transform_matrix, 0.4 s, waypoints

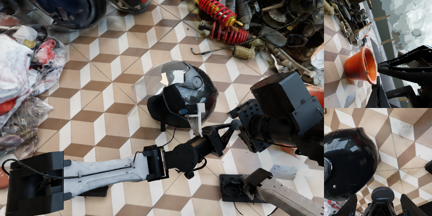R 173 -194 268, 28 18 -94, -80 -50 -33, 65. L 166 -182 257, 53 -85 -2, -26 -19 95, 5. Camera 57 0 731, 32 2 -95, 3 -100 -2
right matrix: 0.534 -0.798 0.279 0.173 -0.846 -0.503 0.180 -0.194 -0.003 -0.332 -0.943 0.268; gripper: 0.065
left matrix: 0.806 -0.258 0.533 0.166 0.500 -0.185 -0.846 -0.182 0.316 0.948 -0.020 0.257; gripper: 0.005

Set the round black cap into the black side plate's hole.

right matrix: 0.537 -0.798 0.275 0.172 -0.844 -0.507 0.178 -0.194 -0.003 -0.327 -0.945 0.268; gripper: 0.066
left matrix: 0.816 -0.253 0.520 0.165 0.492 -0.170 -0.854 -0.181 0.304 0.952 -0.014 0.256; gripper: 0.000
